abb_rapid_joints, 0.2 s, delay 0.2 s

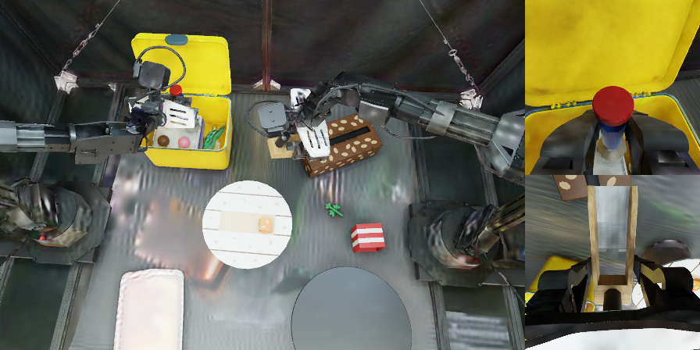R joints -29 4 8 14 62 -49, 170 -69 169, -6 32 -94, -97 -26 -2, 46. L joints 24 -9 44 -105 -44 69, 277 191 168, 80 -21 -56, -20 -98 8, 22. Camera -189 -24 871, 37 2 -93, 6 -100 0
T_ROB_R: MoveAbsJ [-28.9,4.3,8.0,13.6,61.8,-49.1], vmax, fine, tool0;
T_ROB_R: g_MoveTo 46.0;
T_ROB_L: MoveAbsJ [24.2,-9.4,43.9,-104.9,-43.5,69.1], vmax, fine, tool0;
T_ROB_L: g_MoveTo 21.9;

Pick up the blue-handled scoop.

T_ROB_R: MoveAbsJ [-37.0,5.2,9.9,10.4,66.3,-60.4], vmax, fine, tool0;
T_ROB_R: g_MoveTo 33.3;
T_ROB_L: MoveAbsJ [24.0,-8.5,44.7,-104.8,-44.2,68.7], vmax, fine, tool0;
T_ROB_L: g_MoveTo 6.8;
